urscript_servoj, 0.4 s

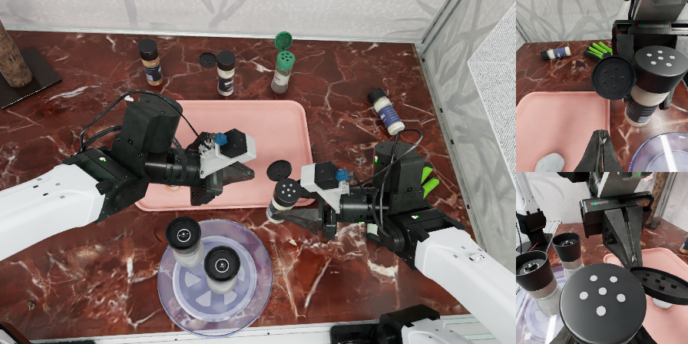R joints 10 66 26 1 -65 -36, 221 -108 156, 16 95 -27, 99 -17 0, 37. L joints -39 93 55 4 41 28, 269 -51 164, 8 -91 -41, -100 -6 -6, 0. Camera 7 -1 711, 43 -11 -89, -6 -99 10
servoj([0.1821, 1.1524, 0.4588, 0.0121, -1.1278, -0.6257]) # right
rq_move(152) # right
servoj([-0.6777, 1.6187, 0.9651, 0.0695, 0.7214, 0.4877]) # left
rq_move(255) # left

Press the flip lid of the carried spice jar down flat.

servoj([0.1821, 1.1595, 0.4666, 0.0214, -1.1353, -0.6257]) # right
rq_move(255) # right
servoj([-0.6866, 1.6338, 0.9812, 0.0475, 0.7427, 0.4616]) # left
